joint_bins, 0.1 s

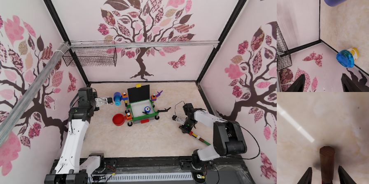R joints 4 87 44 -49 1 -48, 217 -294 23, -2 -1 -100, 78 -62 -1, 48. L joints -1 63 70 -44 -10 88, 324 333 296, 78 19 -60, -60 -4 -80, 62. Camera -125 60 888, 64 -1 -77, -3 -100 -1

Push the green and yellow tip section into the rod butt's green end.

128 128 128 128 128 128 129 128 128 128 128 128 128 168
